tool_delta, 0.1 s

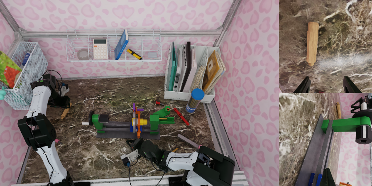R -61 883 293, -75 39 53, -21 -90 37, 0. L -458 869 505, 5 99 10, 99 -3 -13, 52. Camera 979, 0 82 57, 100 0 0

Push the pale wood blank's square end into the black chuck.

R500500500 L512477533502505509501
